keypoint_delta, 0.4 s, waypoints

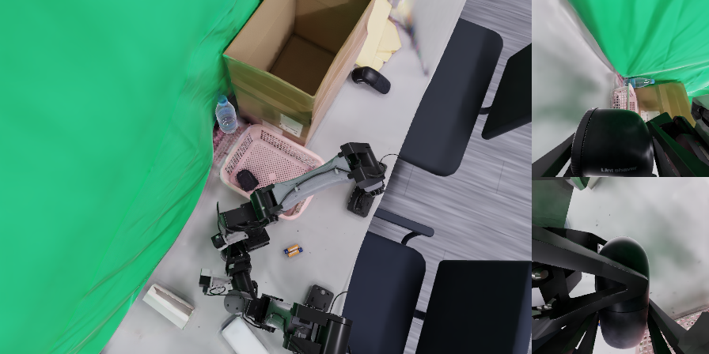R -56 1086 116, -20 93 -30, -43 19 88, 60. L -104 1097 95, -32 22 92, 13 -95 28, 75. Camera 1200, 0 96 27, 100 0 0

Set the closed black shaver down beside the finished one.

R500500500496502509504499493 L500500500495539489505461511
